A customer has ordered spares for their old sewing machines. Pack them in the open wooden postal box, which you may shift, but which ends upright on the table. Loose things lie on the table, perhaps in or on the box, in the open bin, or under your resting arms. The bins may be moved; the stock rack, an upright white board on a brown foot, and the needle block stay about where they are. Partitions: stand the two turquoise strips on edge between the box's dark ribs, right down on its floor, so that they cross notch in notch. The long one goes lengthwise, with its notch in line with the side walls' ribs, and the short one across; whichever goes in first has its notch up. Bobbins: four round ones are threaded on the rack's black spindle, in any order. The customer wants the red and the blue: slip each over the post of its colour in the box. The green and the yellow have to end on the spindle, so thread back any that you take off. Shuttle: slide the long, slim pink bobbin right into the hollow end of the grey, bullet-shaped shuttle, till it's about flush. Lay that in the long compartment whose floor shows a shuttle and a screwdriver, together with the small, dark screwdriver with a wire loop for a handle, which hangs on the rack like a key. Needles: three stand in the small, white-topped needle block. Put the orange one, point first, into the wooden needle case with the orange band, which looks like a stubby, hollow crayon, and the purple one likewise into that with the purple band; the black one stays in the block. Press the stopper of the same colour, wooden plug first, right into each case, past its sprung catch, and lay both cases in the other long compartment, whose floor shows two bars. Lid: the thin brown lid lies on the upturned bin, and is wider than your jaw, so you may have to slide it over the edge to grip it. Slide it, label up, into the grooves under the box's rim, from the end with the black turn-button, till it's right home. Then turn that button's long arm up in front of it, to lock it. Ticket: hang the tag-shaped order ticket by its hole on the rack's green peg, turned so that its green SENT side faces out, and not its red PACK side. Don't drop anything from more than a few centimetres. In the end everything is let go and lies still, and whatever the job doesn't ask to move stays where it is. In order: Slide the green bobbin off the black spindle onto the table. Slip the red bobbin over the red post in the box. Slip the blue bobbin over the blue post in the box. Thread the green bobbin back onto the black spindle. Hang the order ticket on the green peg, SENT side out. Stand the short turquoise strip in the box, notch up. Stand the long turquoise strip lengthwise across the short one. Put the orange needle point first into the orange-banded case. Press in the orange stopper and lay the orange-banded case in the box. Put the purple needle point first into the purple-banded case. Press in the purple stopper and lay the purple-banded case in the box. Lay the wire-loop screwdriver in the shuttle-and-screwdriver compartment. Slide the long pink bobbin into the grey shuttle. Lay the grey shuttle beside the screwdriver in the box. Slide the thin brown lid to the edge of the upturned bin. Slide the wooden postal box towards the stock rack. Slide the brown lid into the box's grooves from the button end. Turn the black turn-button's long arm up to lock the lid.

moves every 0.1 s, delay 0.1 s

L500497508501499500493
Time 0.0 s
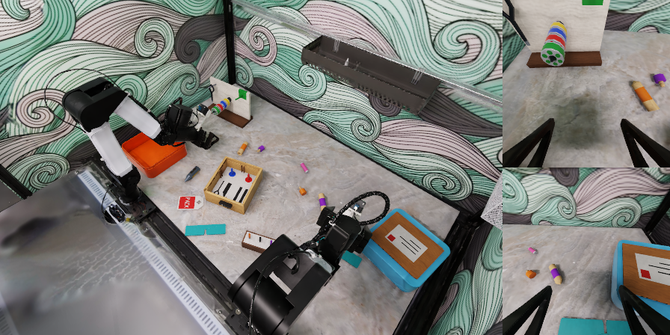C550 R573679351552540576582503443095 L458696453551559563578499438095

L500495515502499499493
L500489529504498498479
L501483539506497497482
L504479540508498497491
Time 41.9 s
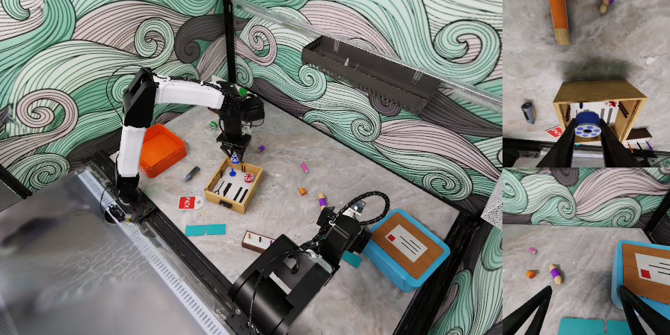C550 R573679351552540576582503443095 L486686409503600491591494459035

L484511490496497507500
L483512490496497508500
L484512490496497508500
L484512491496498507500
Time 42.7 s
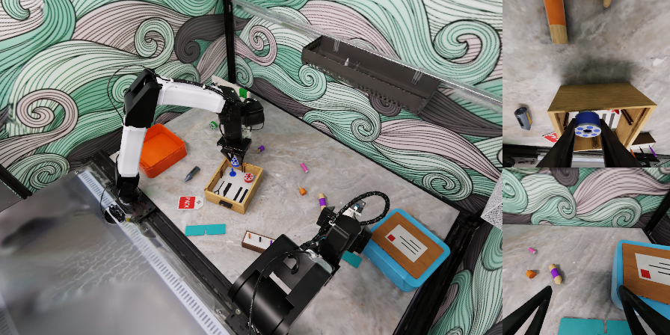C550 R573679351552540576582503443095 L486689409503600491591493460035

L483507491496498508500
L484507491496498508500
L484506491496498507500
L486506492497498507500
L486506493497499506500
L489503495498499505500
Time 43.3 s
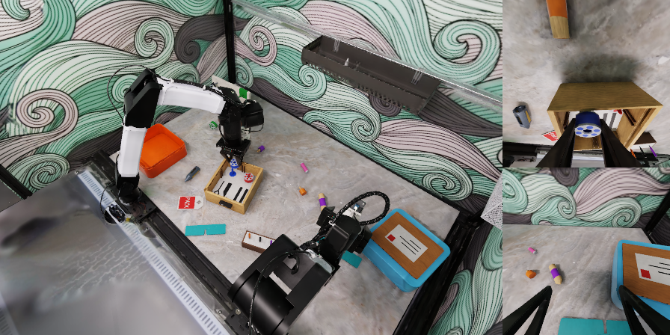C550 R573679351552540576582503443095 L483692407498599488592497461035

L497496499
L502493501
L503494501
L504494502
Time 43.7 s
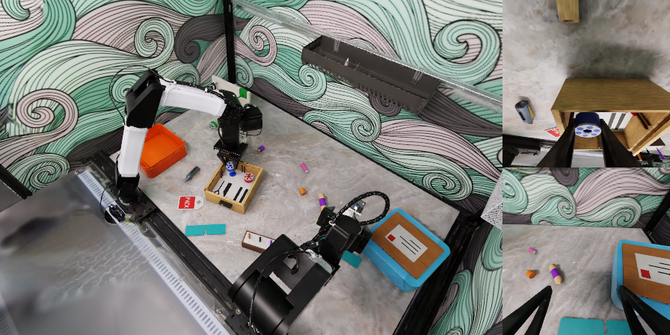C550 R573679351552540576582503443095 L481692407496599487592499461035

L504494502
L504494502
L504494502
L503495501
L502496501
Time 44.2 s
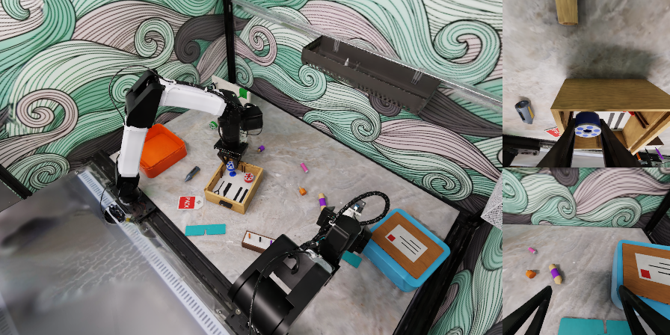C550 R573679351552540576582503443095 L482692407496599487592498461035

L501497500
L501497500
L501497500
L500498500
hold
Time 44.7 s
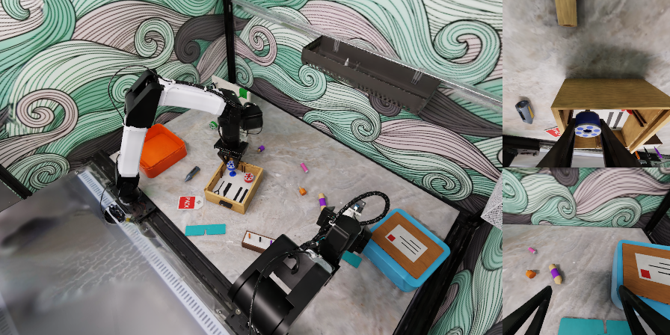C550 R573679351552540576582503443095 L482691407497599488592498461035

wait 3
L500503500
L501504500
L500506500499500502500
L500508500
L500510500
L501512500499500503500
L501515500499500504500
L500518500498500505500
L501520500498500505500
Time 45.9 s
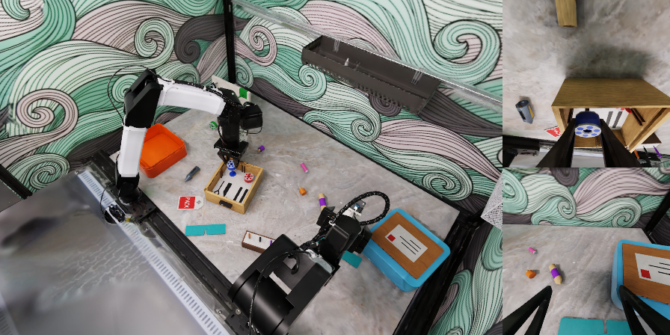C550 R573679351552540576582503443095 L482691407497599488592498461035

L501520500498500504500
L502519500499500504500
L502518501499500504500
L501517500499500504500
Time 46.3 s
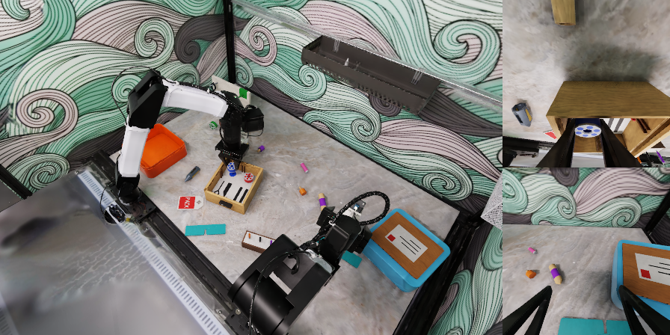C550 R573679351552540576582503443095 L482694407495599487592499461035

L501514500499500503500
L501511501
L500510501
L500510500
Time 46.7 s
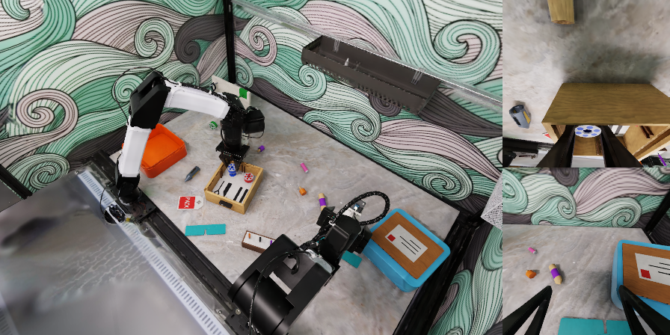C550 R573679351552540576582503443095 L482695407495599487592500461035

L500510500
L500510500
L500507500
L500502501
hold
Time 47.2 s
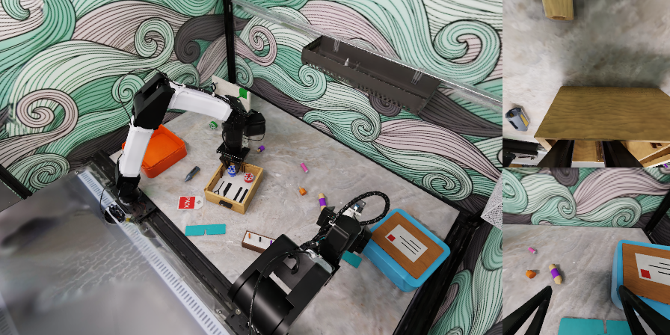C550 R573679351552540576582503443095 L482698407492599486592502461035

hold
hold
hold
hold
L499500500500500500514
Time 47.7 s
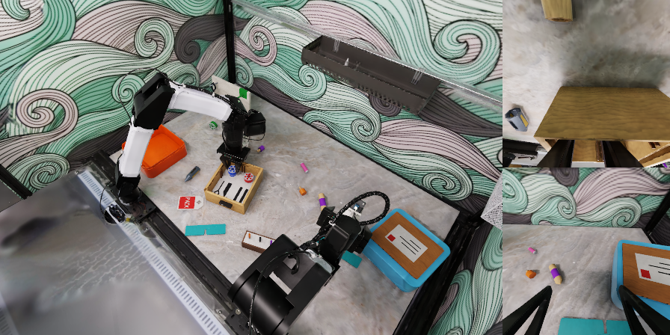C550 R573679351552540576582503443095 L482698407493599486592501461035

L499500500500500500505
hold
hold
hold
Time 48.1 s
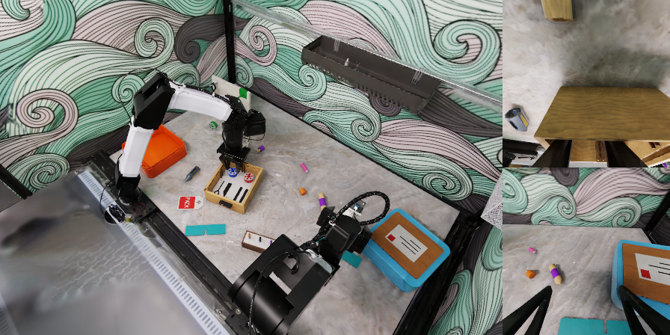C550 R573679351552540576582503443095 L482698407493599486592501461040

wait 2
L498490499500500501500
L496481498
L497468499
L498458501
L496457511505500497500
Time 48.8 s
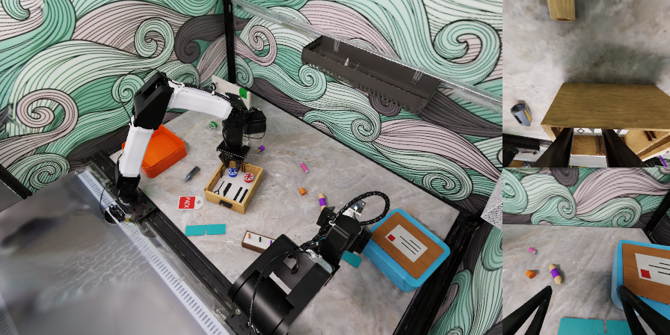C550 R573679351552540576582503443095 L483693407492599486592502461040

L490461521509500495500
L484468531513501494506
L482474542517501493506
L483482542517502493500
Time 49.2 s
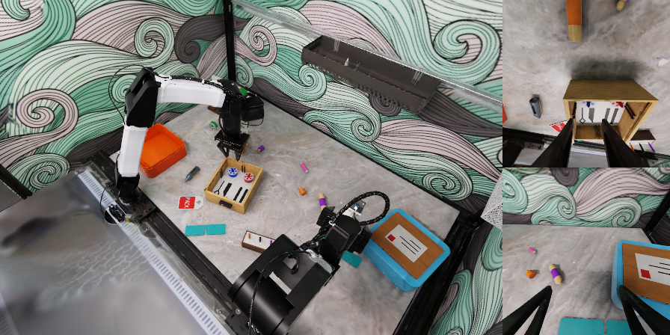C550 R573679351552540576582503443095 L481683414498600494593500463045

L486486544518503492500
L490486547520504491500
L492486545519504490500
L492486548521504489500
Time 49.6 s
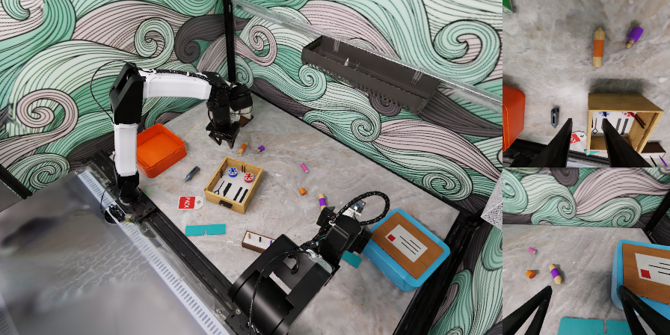C550 R573679351552540576582503443095 L476681424503600506593500462045

L493487550522504489500
L495488546521504489500
L496487549522504489509
L495486551524504488509
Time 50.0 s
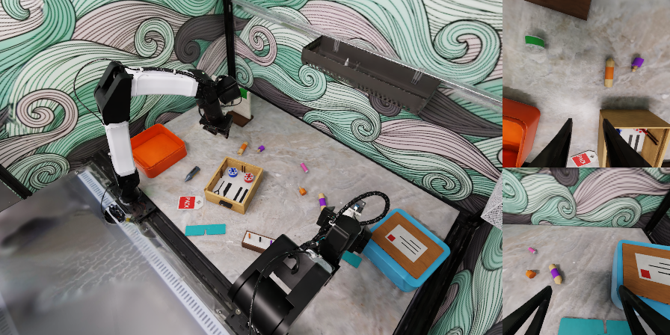C550 R573679351552540576582503443095 L471681437512597523592498461049

L496486549523504489505
L495488552524504489500
L497490553525504488500
L496491550524504489500
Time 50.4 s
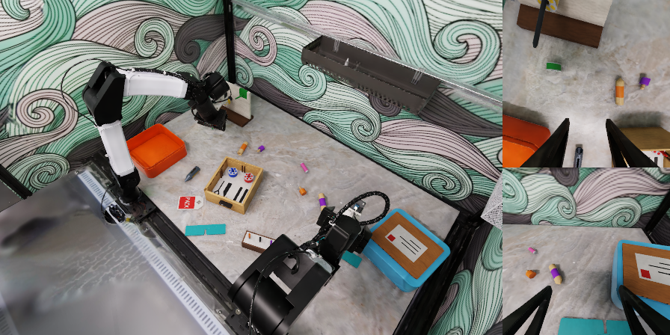C550 R573679351552540576582503443095 L466683449519591537591498459053

L497494550525504489500
L500496552526504488500
L499498551526504488500
L504491542522503489500
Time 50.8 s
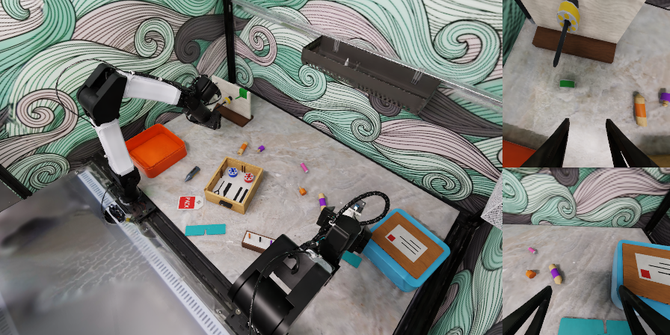C550 R573679351552540576582503443095 L460689460524584549591499458053

L507491538520504490500
L509493534518504491500
L504500531516504492500
L502502528514503493500
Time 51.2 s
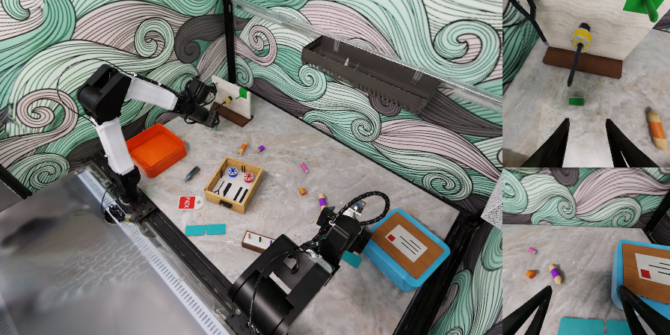C550 R573679351552540576582503443095 L459692468529576558590499456053

L504497525514503493500
L506493521512503494500
L505493518511503495500
L503494515509502496500
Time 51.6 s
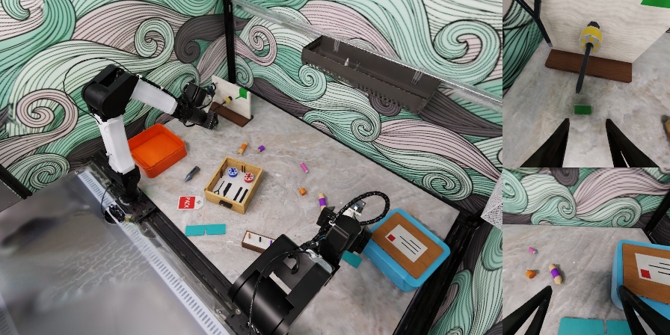C550 R573679351552540576582503443095 L458694472531572562590499456053

L502497513508502497500
L501499512507502497500
L501498512507502497500
L502495511507502497500
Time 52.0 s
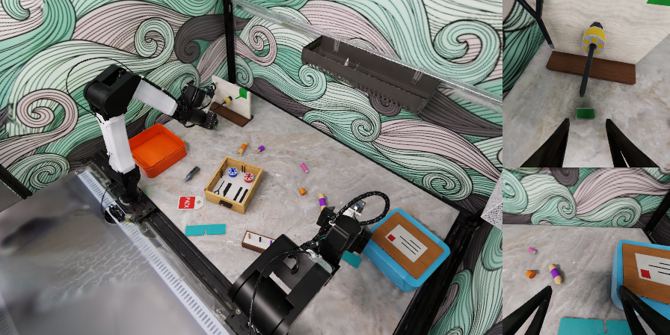C550 R573679351552540576582503443095 L457696473531571562589500455053

L504493510507502497500
L505491509507502497500
L504492508506501497500
L504492508506501498500
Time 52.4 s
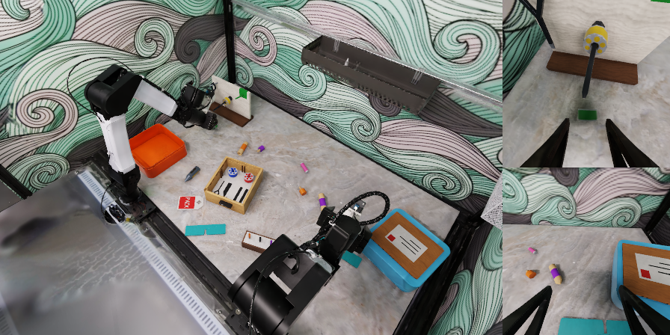C550 R573679351552540576582503443095 L457696474532571563589500455053

L504493508506501498500
L504493507505501498500
L503494506504501498500
L502495504503500498500
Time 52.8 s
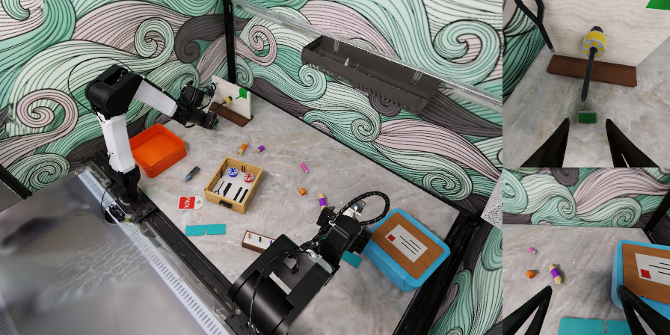C550 R573679351552540576582503443095 L458696475533569565589501454053

L501496503
hold
hold
hold
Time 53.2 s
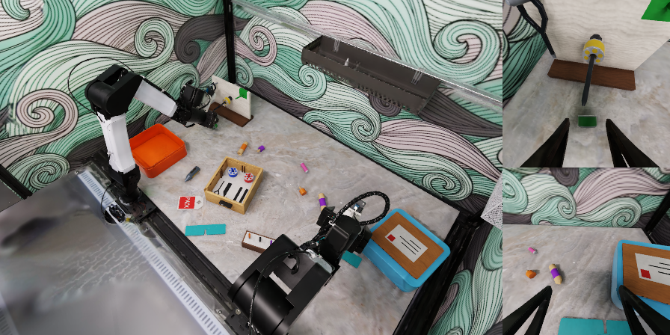C550 R573679351552540576582503443095 L458695476534567566589500454053

hold
L500506500
L500512501
L500517500
L500518500500501500500
L501511501
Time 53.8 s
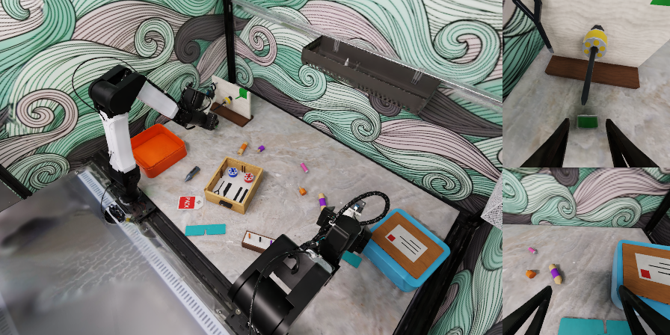C550 R573679351552540576582503443095 L458700476533568565589501454053

L502506502
L502504502
L502506501
L501506500
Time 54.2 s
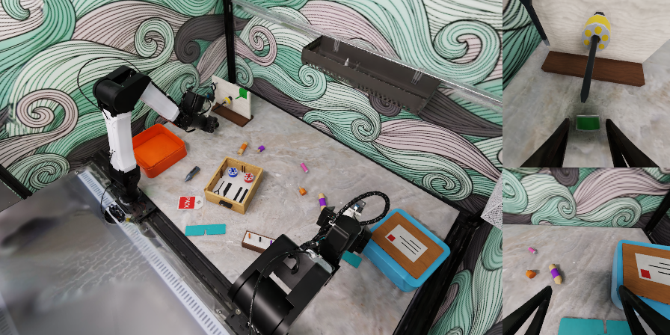C550 R573679351552540576582503443095 L458702476534567566589500453053

L501506500
L501506500
L501506501
L500505500
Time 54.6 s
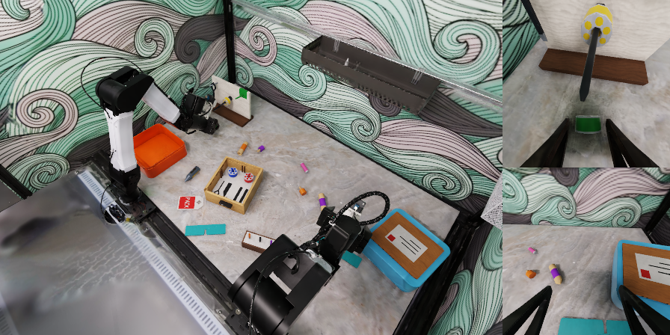C550 R573679351552540576582503443095 L458704476534567566588500453053

L500503500
hold
hold
hold
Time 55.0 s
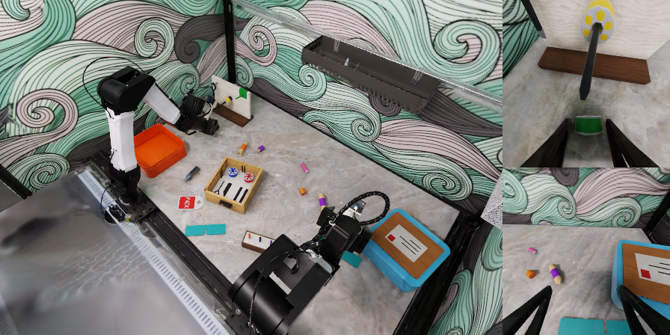C550 R573679351552540576582503443095 L458704476535567566589500453053

hold
hold
L500501499499500500475
L501500500500500500475
